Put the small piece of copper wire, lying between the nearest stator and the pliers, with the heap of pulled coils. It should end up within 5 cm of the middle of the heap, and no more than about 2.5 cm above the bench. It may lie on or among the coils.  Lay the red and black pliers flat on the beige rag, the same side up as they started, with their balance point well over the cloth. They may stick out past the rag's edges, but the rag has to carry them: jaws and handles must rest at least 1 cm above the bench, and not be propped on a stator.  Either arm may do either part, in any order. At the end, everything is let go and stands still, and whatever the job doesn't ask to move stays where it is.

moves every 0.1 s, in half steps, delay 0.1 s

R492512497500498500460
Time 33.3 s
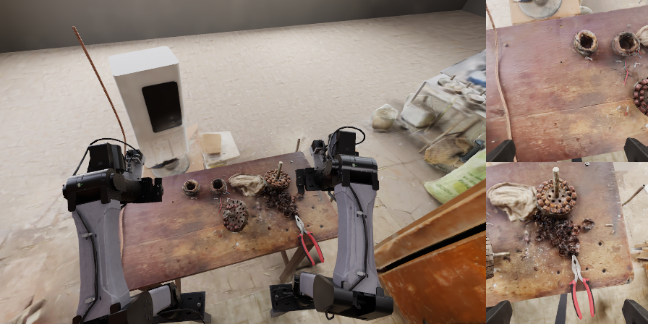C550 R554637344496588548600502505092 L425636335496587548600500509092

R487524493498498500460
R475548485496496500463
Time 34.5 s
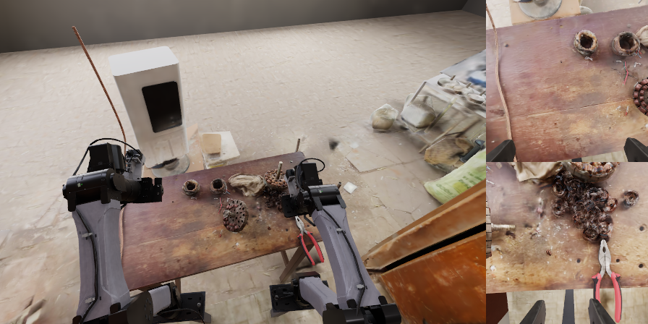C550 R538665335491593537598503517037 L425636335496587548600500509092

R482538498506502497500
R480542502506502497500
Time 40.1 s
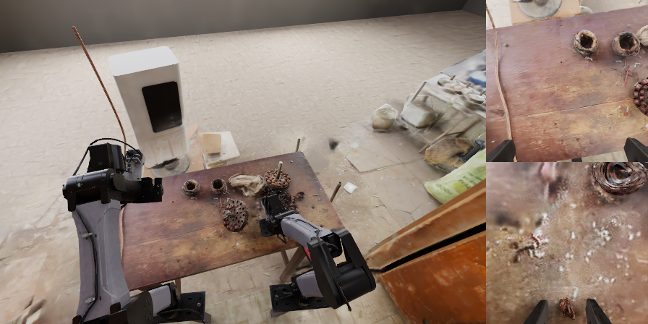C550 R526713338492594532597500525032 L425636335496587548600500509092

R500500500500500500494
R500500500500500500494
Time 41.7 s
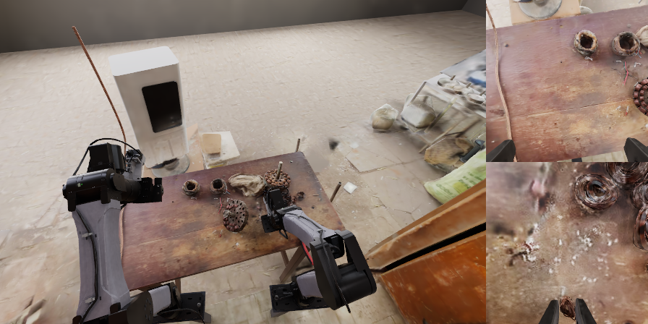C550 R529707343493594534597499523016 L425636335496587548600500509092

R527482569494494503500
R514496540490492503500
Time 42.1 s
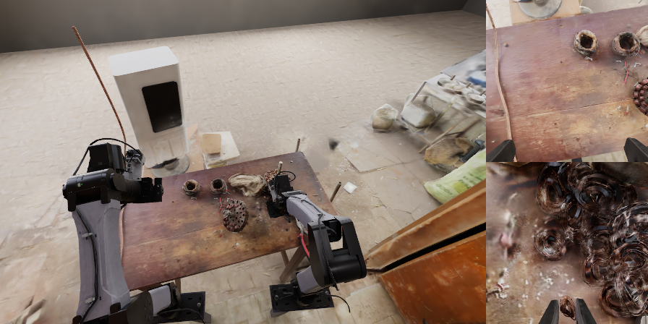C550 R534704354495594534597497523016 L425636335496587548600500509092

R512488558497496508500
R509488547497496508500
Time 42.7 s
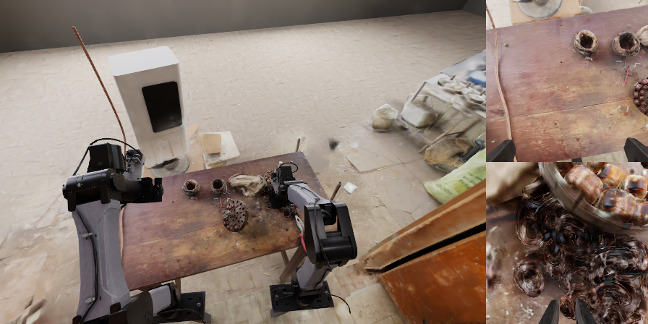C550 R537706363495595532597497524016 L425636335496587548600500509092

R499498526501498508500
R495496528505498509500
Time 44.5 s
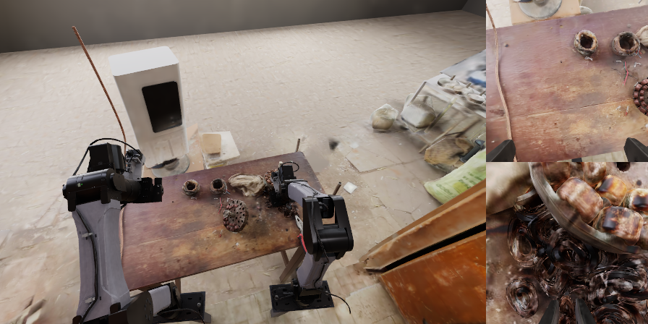C550 R537708367491594532597501525016 L425636335496587548600500509092

R500500500500500500514
R500500500500500500511
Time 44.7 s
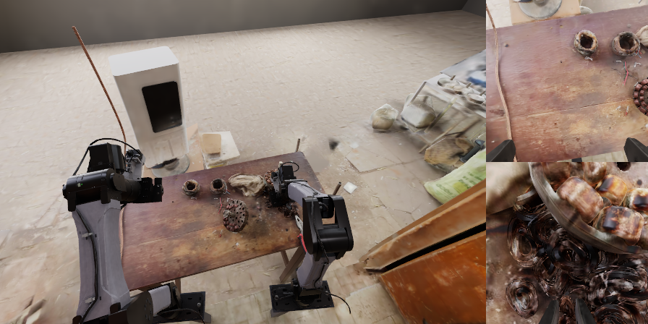C550 R537709367491594532597501525018 L425636335496587548600500509092

R500500500500500500506
hold
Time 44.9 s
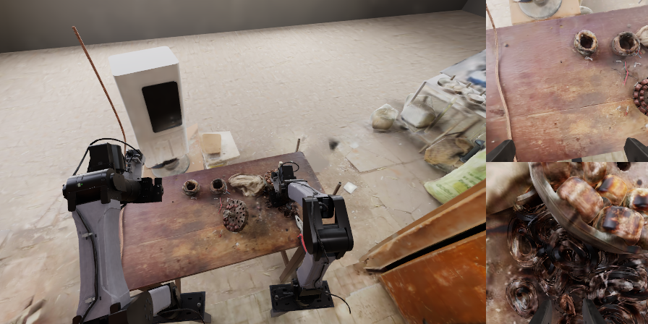C550 R537709367491594532597501525027 L425636335496588548600500509092

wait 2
R500484500
R500468500
R512438481500500500540
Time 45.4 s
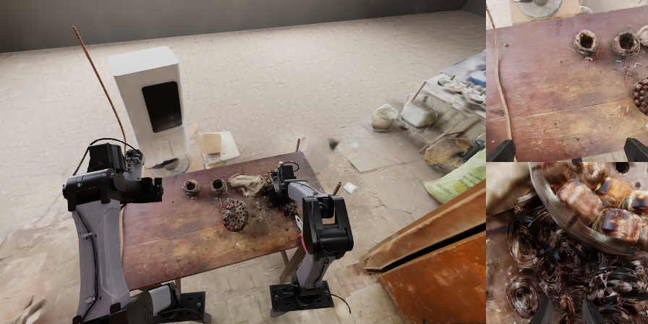C550 R537708367491594533597500525027 L425636335496588548600500509092

R523416458498500500540
R538424430498498500540
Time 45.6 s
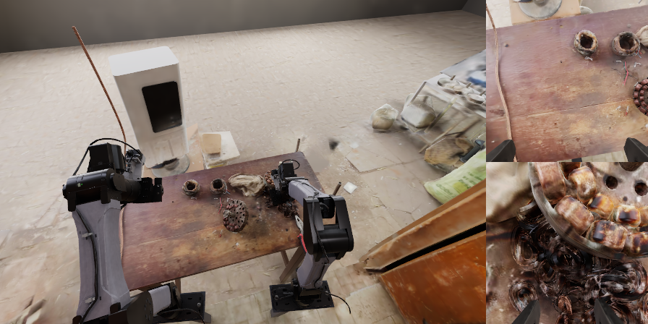C550 R538705368491594533597500525056 L425636335496588548600500509092

R543442416498498500523
R545472402496496500512
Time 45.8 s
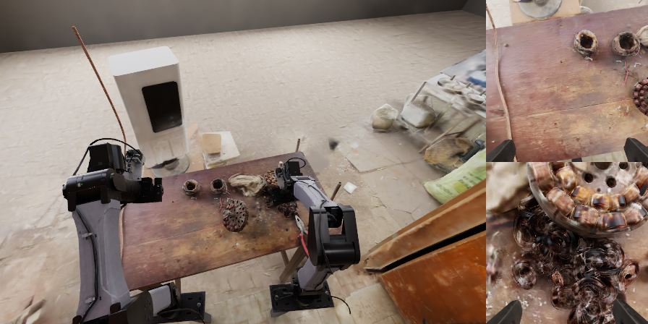C550 R541697365491593536597500524081 L425636335496588548600500509092

R528502408488494499500
R526508406488494499500
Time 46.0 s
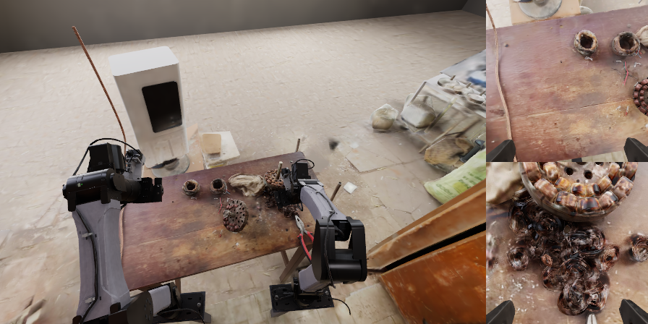C550 R546694360492593537597499523088 L425636335496588548600500509092

R530502409492494499500
R539498398494494499500
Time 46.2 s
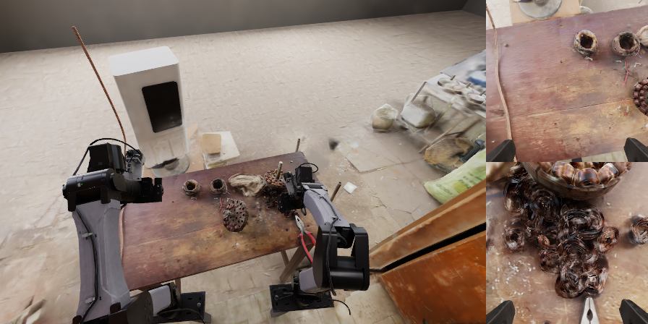C550 R548695355492593535597500523088 L425636335496588548600500509092

R527496416494494501500
R523502418494492501500
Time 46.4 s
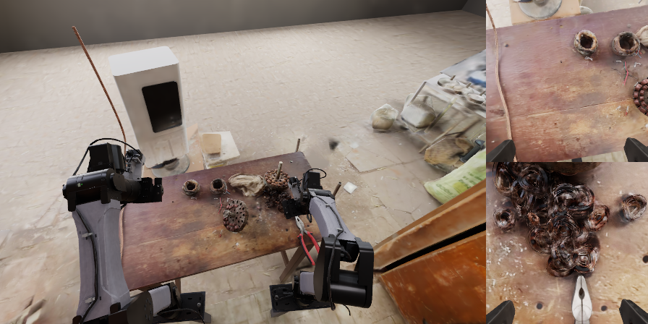C550 R553694349493593536598499522088 L425636335496588548600500509092

R522510412492490503500
R524514404492492503500
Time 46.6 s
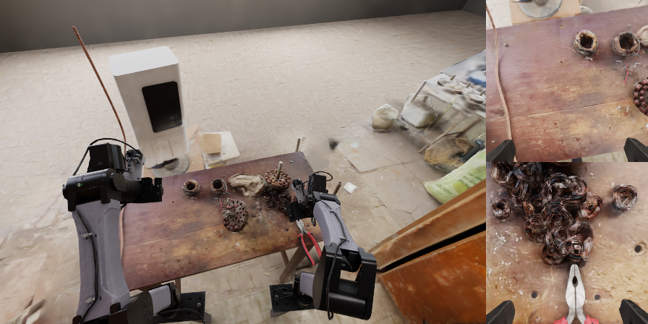C550 R556693345493593536598499522088 L425636335496588548600500509092

R515510417492492501500
R505516430494490503500
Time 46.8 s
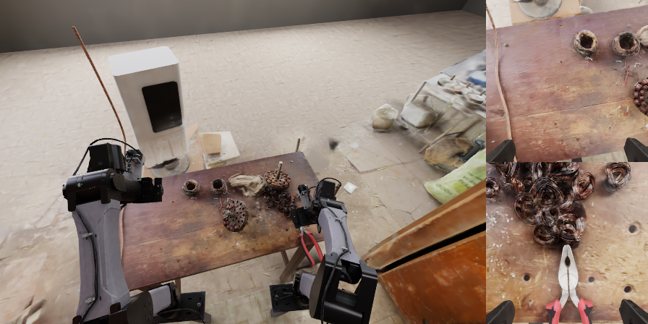C550 R560693340494593536598499521088 L425636335496588548600500509092

R501522438492490503500
R498526441492492503500
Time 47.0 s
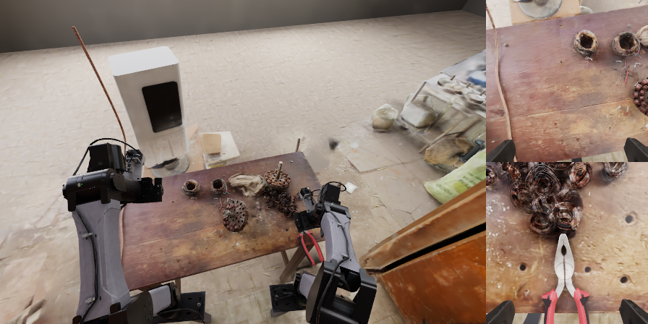C550 R562694337494593536598498522088 L425636335496588548600500509092

R495522449494492503500
R493518455496492504500
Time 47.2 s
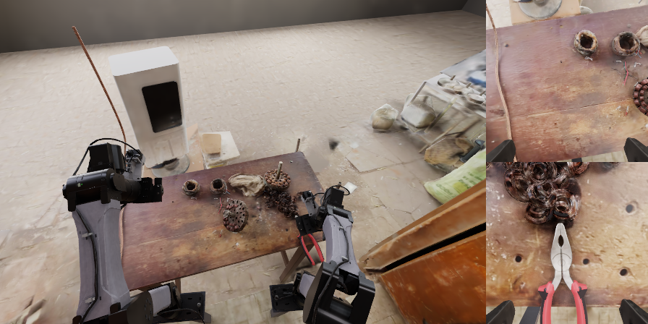C550 R563695334494594535597498523088 L425636335496588548600500509092

R493516457496494504500
R490516461496494504500
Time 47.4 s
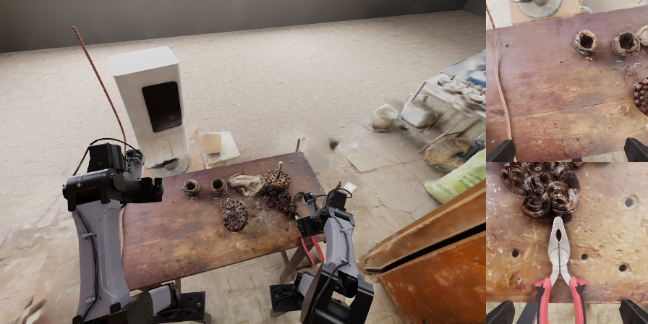C550 R564696332494593535597498523088 L425636335496588548600500509092

R490518461495494506500
R490518461495494506500
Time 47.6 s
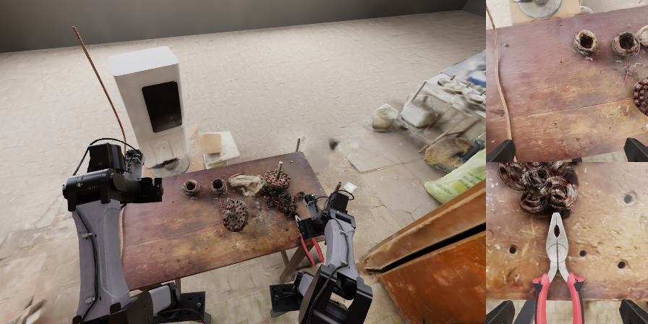C550 R565696331494593535597497523088 L425636335496588548600500509092

R488516464495494506500
R481512470496494504500
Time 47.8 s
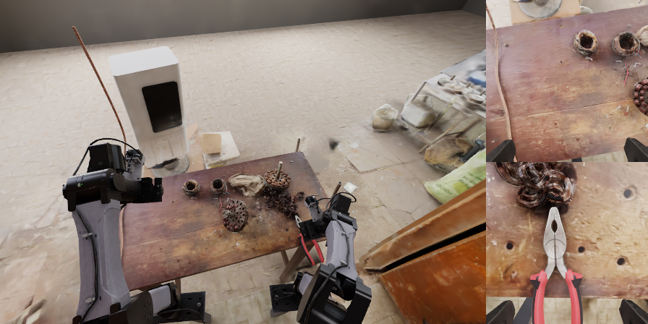C550 R566697330494593535597498523088 L425636335496588548600500509092

R479510474495494506500
R479512474493496505500
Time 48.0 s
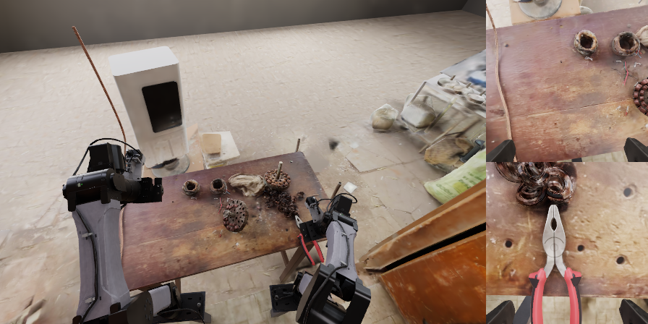C550 R566697330494593535597497524088 L425636335496588548600500509092

R479512474493496505500
R481512474493498505500
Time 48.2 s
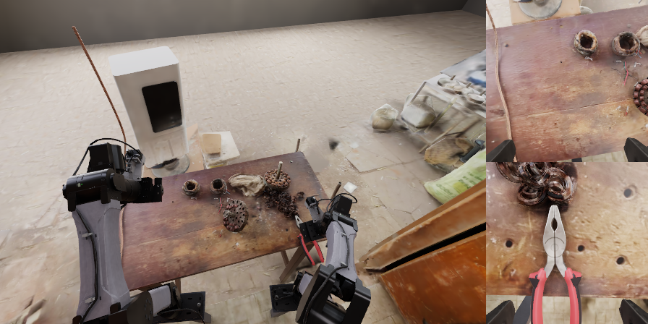C550 R566697329493593535597497525088 L425636335496588548600500509092

R482510478495498506500
R487504487
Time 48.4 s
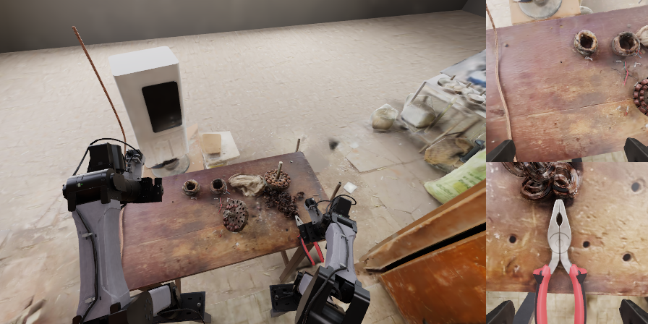C550 R565698328492594534597499525088 L425636335496588548600500509092

R493502493
hold
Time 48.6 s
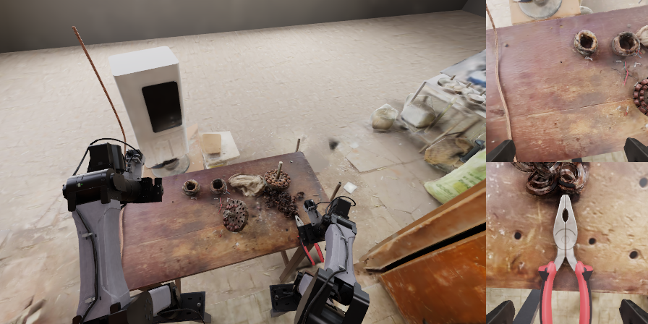C550 R564698327491594533597500525088 L425636335496588548600500509092

hold
hold
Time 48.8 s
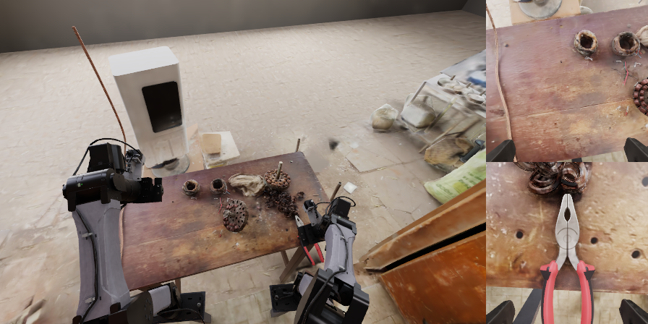C550 R563698326491594533597501526088 L425636335496588548600500509092

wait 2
R502512502
R502522502
R502548502
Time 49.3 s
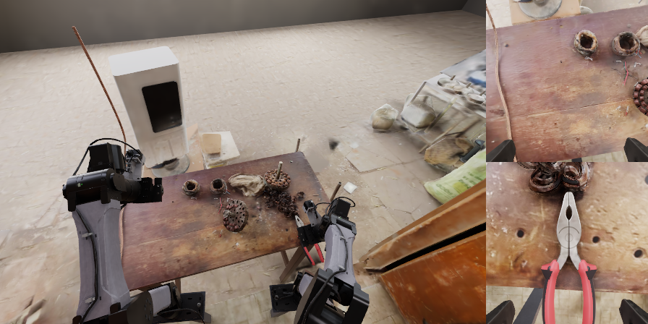C550 R563699325490594532597502526088 L425636335496588548600500509092

R505564509
R508566515
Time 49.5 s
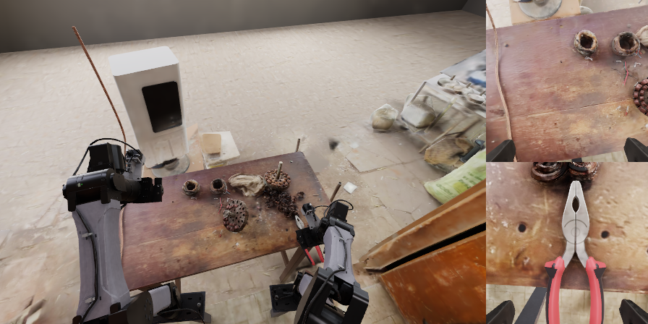C550 R562703324489595530597503526088 L425636335496588548600500509092

R514558522507500495500
R517536530511500493500
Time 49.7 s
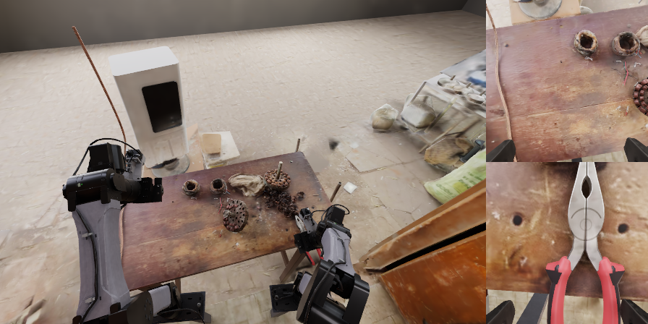C550 R561709322488595528597505526088 L425636335496588548600500509092

R514528524509500493500
R514514522509500495500
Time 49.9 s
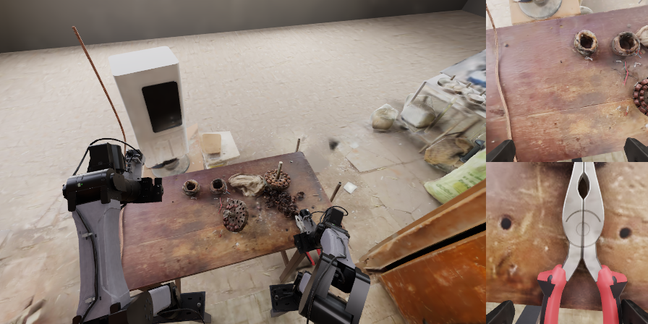C550 R561712323488595529597504526088 L425636335496588548600500509092

R514506520507500495500
R510504517504500496500
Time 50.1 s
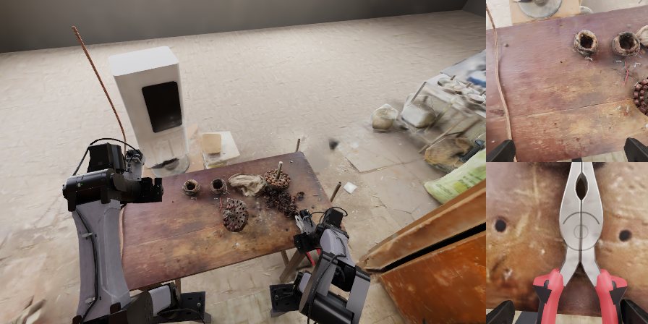C550 R562713324489595531597503526088 L425636335496588548600500509092

R509502513
R509502513
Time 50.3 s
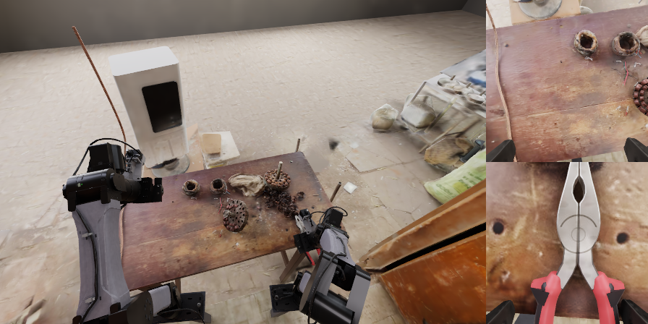C550 R562713324489594531597502526088 L425636335496588548600500509092

R509502511
R507502511502500496460
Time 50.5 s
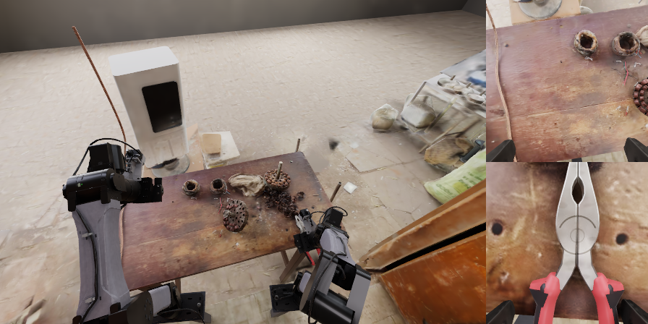C550 R562713325489594531597502526088 L425636335496588548600500509092

R505500509502502498460
R504500504502502498460
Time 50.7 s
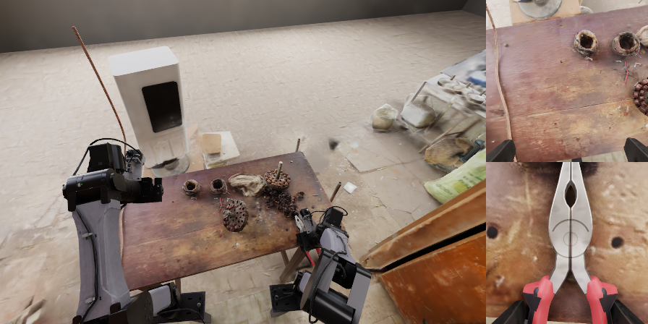C550 R563714325490594532597501526067 L425636335496588548600500509092

R502500502500502500460
R502500502500500498460
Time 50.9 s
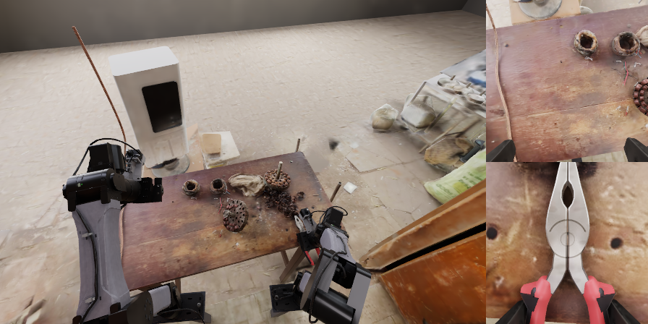C550 R563714325490594532597501526065 L425636335496588548600500509092

R502500502500500500460
R504486498
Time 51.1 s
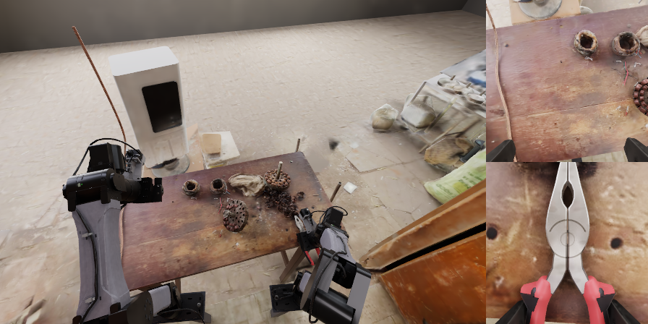C550 R563714325490594532597501526065 L425636335496588548600500509092

R504472496
R505446492
R507418489
R511414495
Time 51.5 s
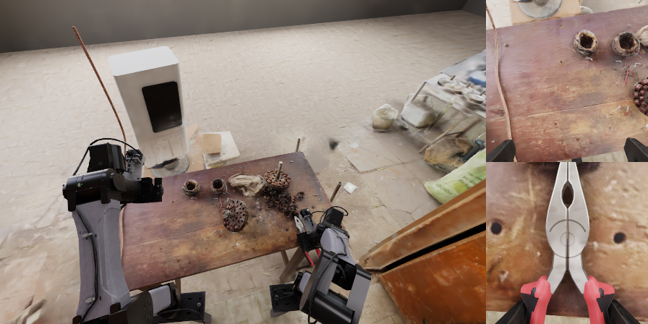C550 R563712324490595530597503525065 L425636335496588548600500509092

R506426497
R499456492
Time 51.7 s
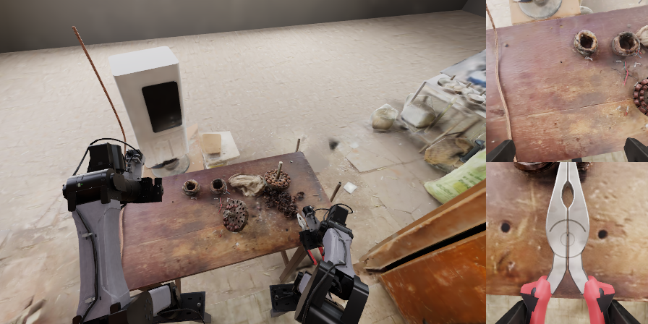C550 R564706325491594533597500525065 L425636335496588548600500509092

R495472489
R498474496
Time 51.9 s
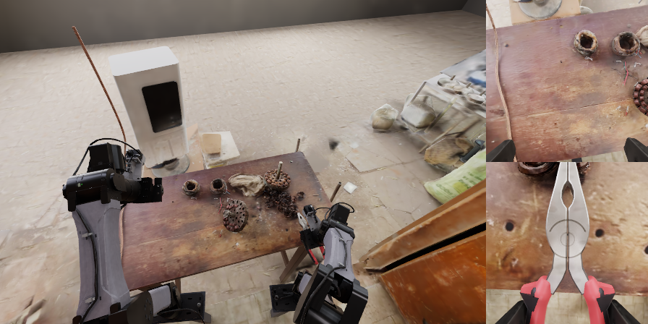C550 R564704323491595531597501525065 L425636335496588548600500509092

R504472504
R505472509506500497490
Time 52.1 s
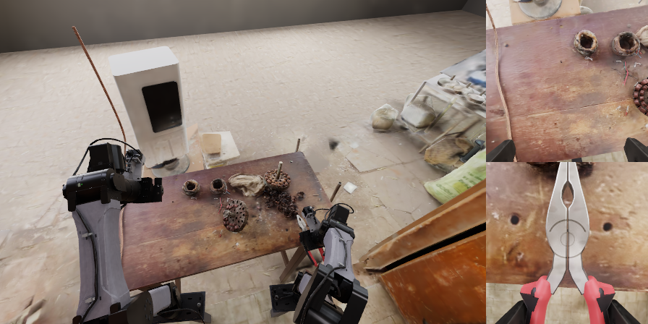C550 R563705322489595529597503525065 L425636335496588548600500509092

R507470511508500497490
R507474509508500497490
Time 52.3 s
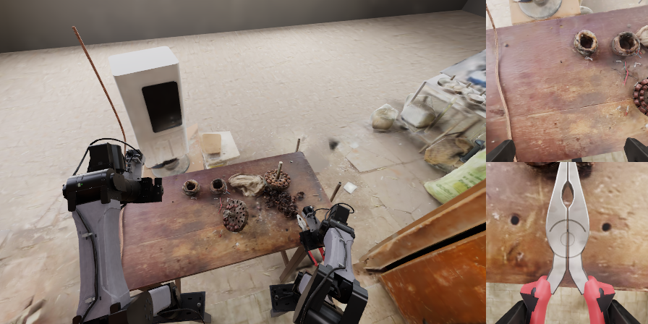C550 R563704323490595530597502525065 L425636335496588548600500509092

R503484506
R498494502
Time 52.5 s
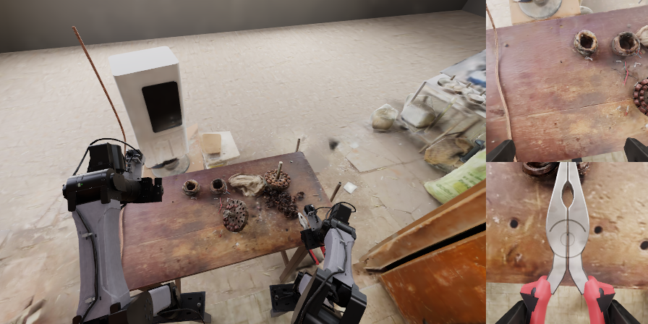C550 R564702323492594532597500525065 L425636335496588548600500509092

R496498502
hold
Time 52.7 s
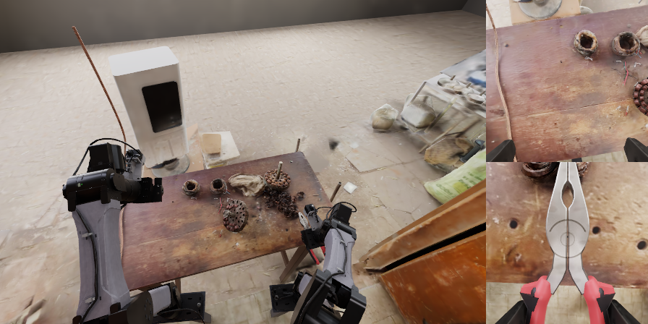C550 R564701323491594532597500525065 L425636335496588548600500509092

R498498504
R500498504
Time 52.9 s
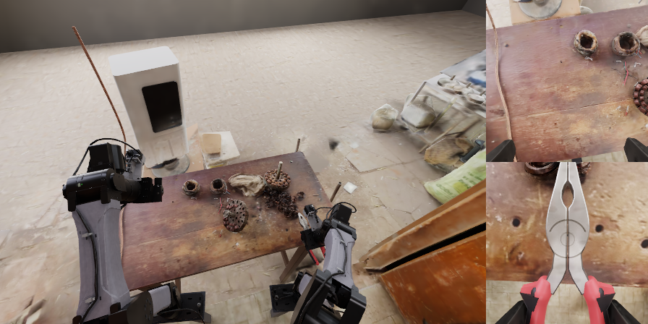C550 R564701323491594532597501525065 L425636335496588548600500509092

hold
hold
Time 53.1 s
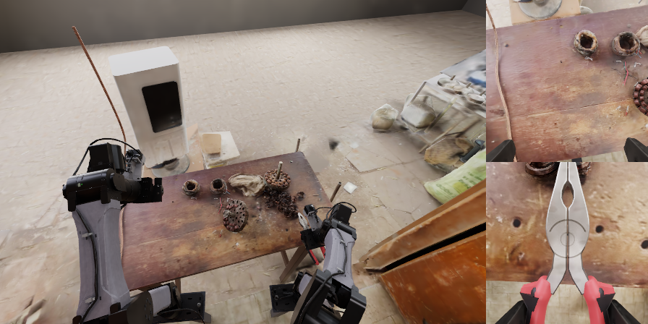C550 R564701323491594532597501525065 L425636335496588548600500509092

R491496513500496500490
R484492522500494498490
R465486541500488498490
R452484551498488500490
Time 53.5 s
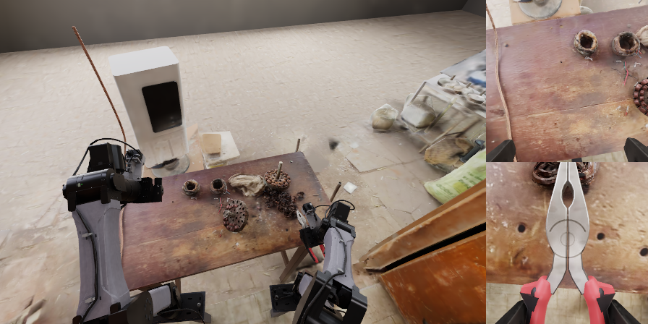C550 R562700325490594533596500529065 L425636335496588548600500509092

R456488552496490500490
R460490554496494498490
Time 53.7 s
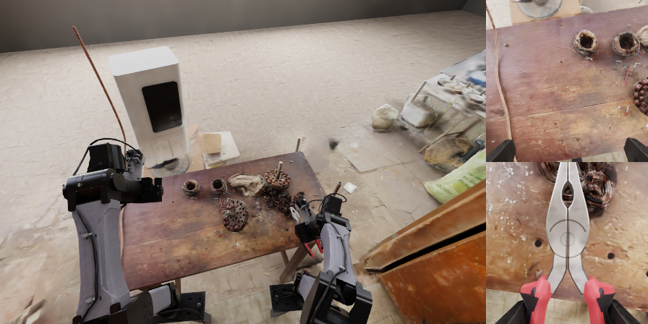C550 R556697330486593533593501536065 L425636335496588548600500509092

R462492558496496496490
R459492564496494496490
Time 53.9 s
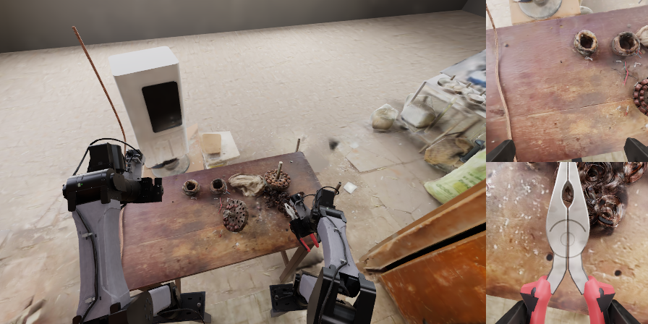C550 R552696333483593531591503541065 L425636335496588548600500509092

R458492572499492494490
R460494576501492492490
